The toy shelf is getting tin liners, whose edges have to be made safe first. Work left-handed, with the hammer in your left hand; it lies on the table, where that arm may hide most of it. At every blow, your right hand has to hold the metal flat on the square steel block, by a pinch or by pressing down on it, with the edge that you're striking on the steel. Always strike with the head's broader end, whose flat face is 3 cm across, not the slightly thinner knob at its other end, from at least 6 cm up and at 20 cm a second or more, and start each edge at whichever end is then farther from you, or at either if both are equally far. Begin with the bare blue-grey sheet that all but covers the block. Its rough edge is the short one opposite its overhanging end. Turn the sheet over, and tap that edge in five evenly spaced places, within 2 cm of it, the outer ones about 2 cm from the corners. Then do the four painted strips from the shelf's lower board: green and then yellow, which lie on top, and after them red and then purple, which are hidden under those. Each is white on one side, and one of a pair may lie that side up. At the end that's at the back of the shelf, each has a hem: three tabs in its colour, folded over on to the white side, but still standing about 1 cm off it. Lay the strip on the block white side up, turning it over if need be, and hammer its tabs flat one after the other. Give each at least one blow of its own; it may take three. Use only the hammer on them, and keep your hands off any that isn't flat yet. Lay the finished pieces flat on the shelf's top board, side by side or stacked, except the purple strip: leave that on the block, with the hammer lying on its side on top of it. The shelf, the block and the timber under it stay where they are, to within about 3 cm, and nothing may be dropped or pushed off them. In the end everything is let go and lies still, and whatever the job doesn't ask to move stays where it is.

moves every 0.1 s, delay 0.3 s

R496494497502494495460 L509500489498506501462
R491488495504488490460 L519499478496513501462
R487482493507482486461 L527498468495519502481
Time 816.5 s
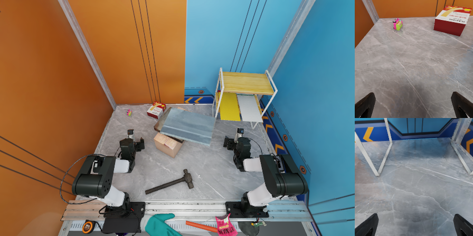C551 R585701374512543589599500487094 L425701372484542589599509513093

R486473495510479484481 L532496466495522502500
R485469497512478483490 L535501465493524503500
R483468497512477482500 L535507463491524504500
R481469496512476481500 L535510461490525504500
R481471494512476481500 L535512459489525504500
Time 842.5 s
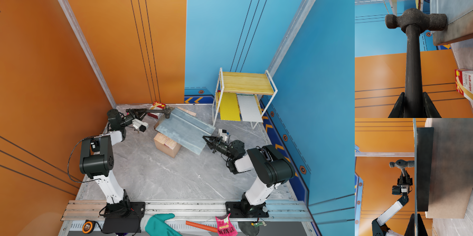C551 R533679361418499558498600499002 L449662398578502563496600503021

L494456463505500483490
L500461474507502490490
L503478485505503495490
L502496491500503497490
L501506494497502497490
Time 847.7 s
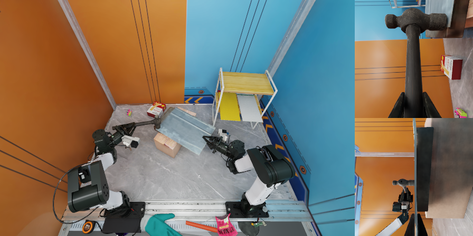C551 R533679361418499558498600499002 L436663373564503576499600497021

L505456535511509492490
L508471522508509496490
L507484521505508499490
L506493520503507501490
L505494524503506502490
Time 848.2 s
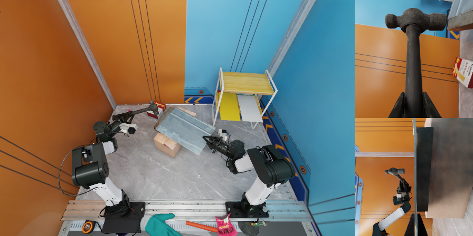C551 R533679361418499558498600499002 L432654389565489575517598499021

L505495518502505501490
L504497516501504501490
L505498515501504501490
L505499516501504501490
L504500516500504501490
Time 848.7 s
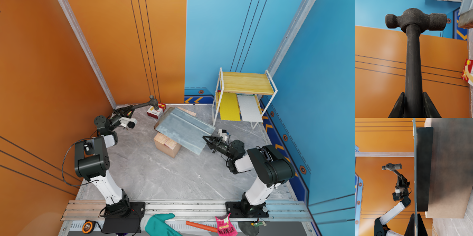C551 R533679361418499558498600499002 L432651396568486572517598502021

L504500515499503501490
L504500515499503501490
L504500515
L504501514
L504502511
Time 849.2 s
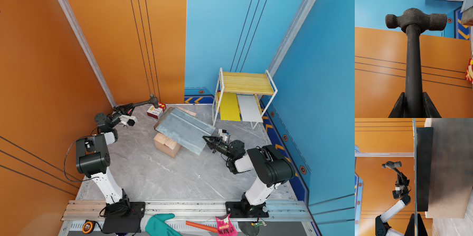C551 R533679361418499558498600499002 L432650399569486571517599503021

L504502509
L504501507
L504501507
L505501507
L505501507
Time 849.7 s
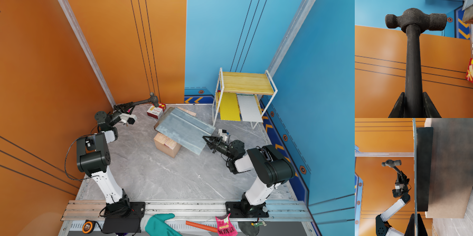C551 R533679361418499558498600499002 L432650401569486571517599502021

L504501505
L503501503
hold
hold
hold
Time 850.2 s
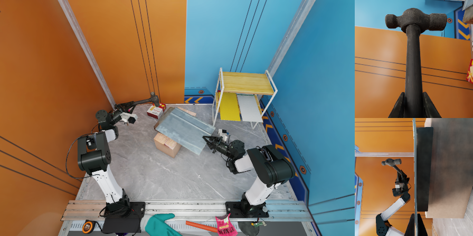C551 R533679361418499558498600499002 L433651403570487570517599502021

hold
hold
R502483498502500503499
R504467496503500505499
R505447495505500506499
R505431495508500506499
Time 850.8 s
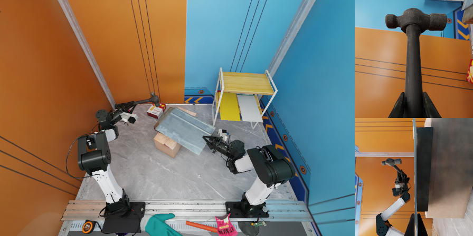C551 R533679361418499558498600499002 L433651403571487569516599502021

R504417496513500505499
R502425498517500504499
R501412498523500503499
R500419499528500502499
R500424498530500502499
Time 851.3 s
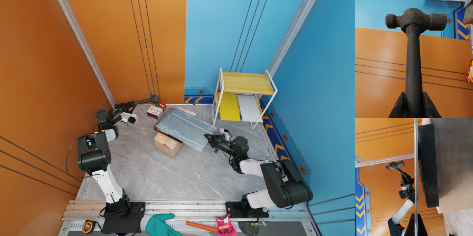C551 R535671360419505559492598481002 L433651403571487569516599502021

R500408497534500503499
R500410497535499503499
R501412496536500503499
R501417495538499502499
R501419495540499502499
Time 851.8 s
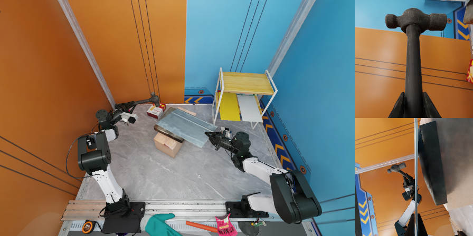C551 R535667361420510559491596472002 L433651403571487569516599502021

R500419496540499502499
R501419496540500502499
R501421496540500502499
R501423496540500503499
R500427496539499503499
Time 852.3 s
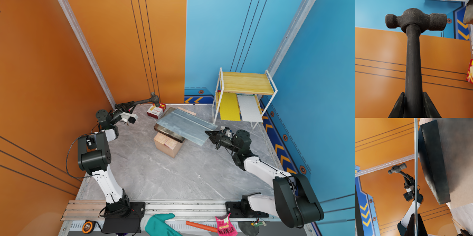C551 R535665361420511559491595469002 L433651403571487569516599502021

R499413496536499505499
R499422495532499505499
R499410494529499506499
R500407492526499507499
R499426493521499506499
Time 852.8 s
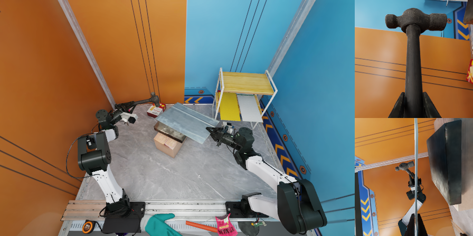C551 R535655362420505560492598481002 L433651403571487569516599502021

R500425493519499506499
R500424493516499507499
R499422494515500507499
R500419493517500507499
R501437493517500507499
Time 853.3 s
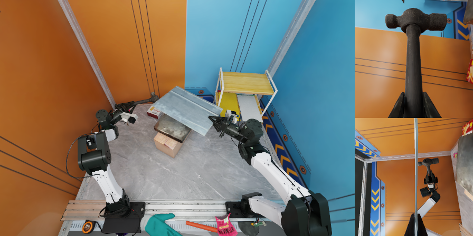C551 R535632361419496559490599493002 L433651403571487569516599502021

R502456495515501506499
R501471496513501505499
R500475497513501505499
R501471497515501505499
R501468496517501506499
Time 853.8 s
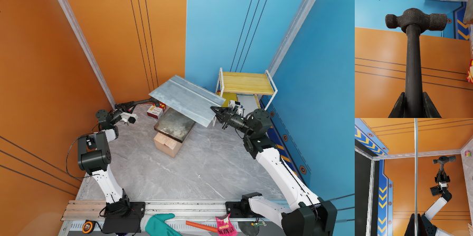C551 R535617361419493559488599495002 L433651403571487569516599502021

R502467497518501506499
R502467496518501505499
R501469496518501505499
R501472496517500504499
R501475496516500503499
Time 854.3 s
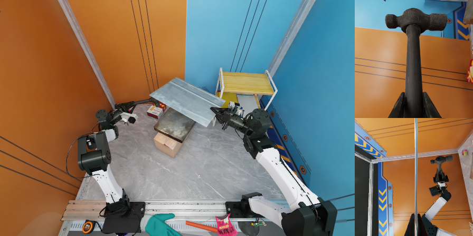C551 R535618361420494559487599492002 L433651403571487569516599502021

R500479496514500503499
R500483497511500502499
R500487497509500501499
R500491498506500501499
R500493498505500501499
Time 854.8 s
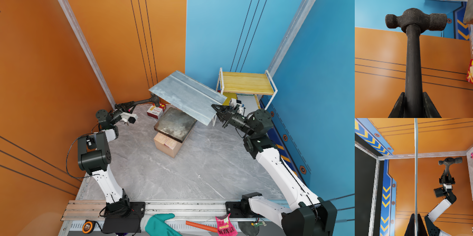C551 R535613361420487559484599501002 L433651403571487569516599502021

R500495499504500500499
R500498499
hold
hold
hold
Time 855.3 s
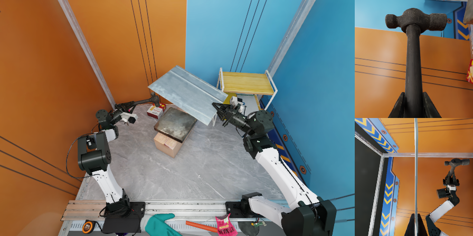C551 R535610360421482558483598507002 L433651403571487569516599502021

hold
R511502509499506500499
R523502517499513500499
R534503524498519500499
R541504530498523500499
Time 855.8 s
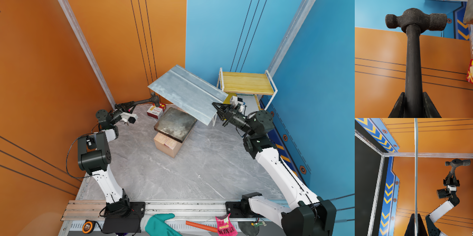C551 R535610360421481558483598509002 L433651403571487569516599502021

R544505532497525500499
R543505532497525500499
R542505531496524500499
R543504531497524500499
R544501530498524500499
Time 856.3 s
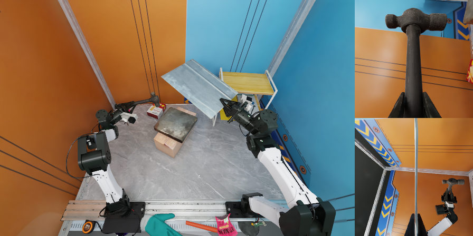C551 R546610368434481573486598513002 L433651403571487569516599502021

R544496528499524500499
R543491526501524500499
R543485525502524499499
R543481524504524499499
R544478523505524499499
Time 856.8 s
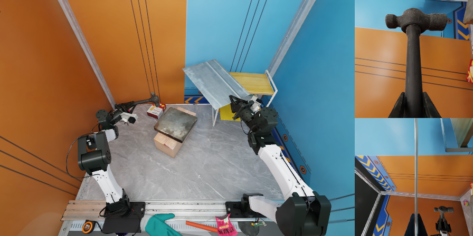C551 R561617380457487589491599510002 L433651403571487569516599502021

R545478522505523499499
R545478521505523499499
R544477520506523499499
R544476520506523498499
R542481519505521498499
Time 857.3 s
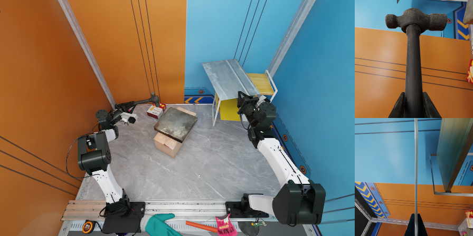C551 R576620390484491598496600508002 L433651403571487569516599502021

R541484517505519499499
R535494512504514499499
R529500509503509500499
R518491504505504500499
R512492502505500500499
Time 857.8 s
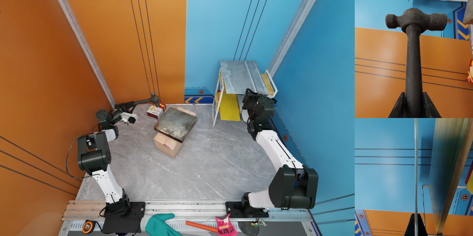C551 R591625400510497599500600503002 L433651403571487569516599502021

R508494501505498500499
R506497501505497500499
R503503502503497500499
R500504503503496500499
R498501502503496500499
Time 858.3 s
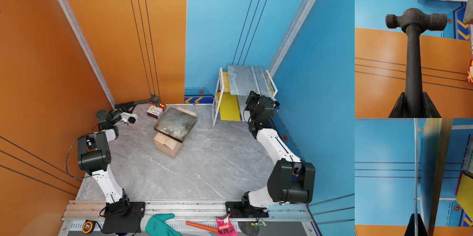C551 R599631402517501599500600499002 L433651403571487569516599502021

R498497501504496500499
R498497501503497500499
R497499501502497500499
R496502502501497500499
R495504502501497500499
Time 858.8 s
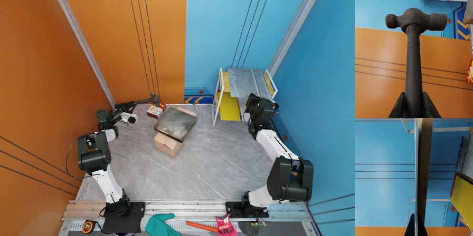C551 R600635402517502599500600498002 L433651403571487569516599502021

R494505501500497501499
R496505501
R498504501
R497504501
R497504501
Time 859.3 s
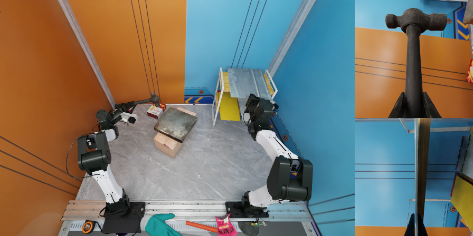C551 R600636402517501599500600499002 L433651403571487569516599502021

R497504501
R497504501
R498503501
R498503501
R497503501
R497503501
R497503501
R498503501
R499503501
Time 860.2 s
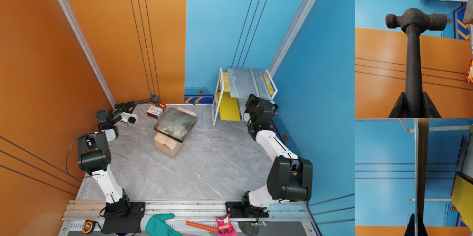C551 R600636403516501599499600499002 L433651403571487569516599502021

R499503501
R499503501
R500503500
R500502500
R500503500
R500502500
R500502500
R500502500
R500502500499500500540
R500502500499500500540
R501504500498500500540
R502509500496501500540
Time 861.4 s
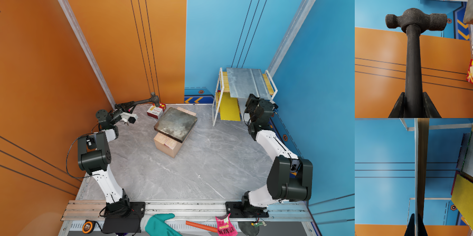C551 R599635403515500599499600500009 L433651403571487569516599502021

R503509500496502500533
R503509500496502500514
R503509500496502500500
R502508500497501500500
R502506500
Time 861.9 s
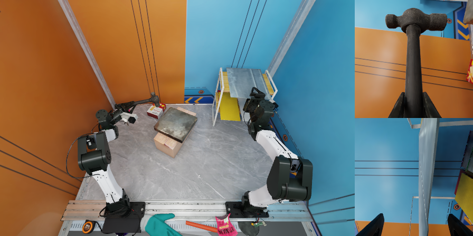C551 R599634403513498599500600502079 L433651403571487569516599502021

R500504486
R498504473
R496502461
R495492455
R499496458504500499500
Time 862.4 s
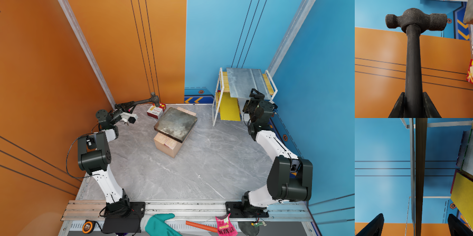C551 R598638401513502599499600498080 L433651403571487569516599502021

R503509462
R510524477501499499460
R515528488502498499460
R518525496504497499474
R516524498506495499495
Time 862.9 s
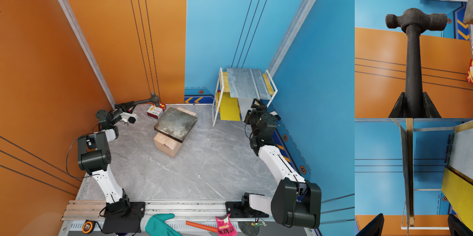C551 R597641385514503599499600497071 L433651403571487569516599502021

R514525499506494498500
R513523499507494498500
R511520499508494497500
R509519499509494497500
R504507499509495497500
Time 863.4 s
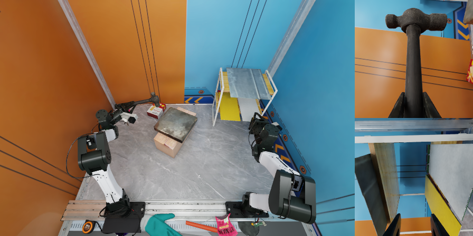C551 R607659383514507599498600493037 L433651403571487569516599502021

R501504499509495497500
R500501499509496496500
R502507498508497497500
R501506498506497498500
R500502498506498498500
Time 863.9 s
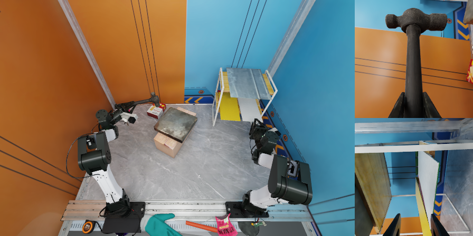C551 R611670382511506599498600495037 L433651403571487569516599502021

R499498498506498497500
R499501498506498498500
R499505498504498498500
R500504498504499498500
R500502498504499498500
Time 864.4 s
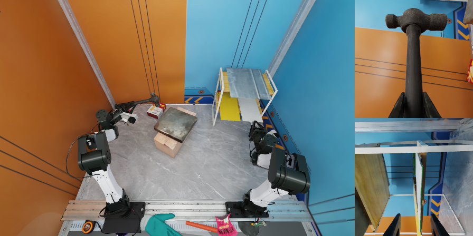C551 R611675382510503599499600497037 L433651403571487569516599502021

R500501498504499498500
R500501498504499499500
R500499498503499499500
R500497497503499499500
R500496497503499499500
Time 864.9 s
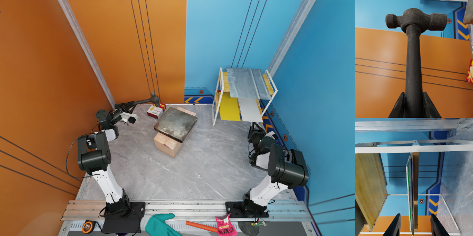C551 R611679382509503600499600497037 L433651403571487569516599502021

R499496497503499499500
R499496498503499499500
R499497498503499499500
R500498499
hold
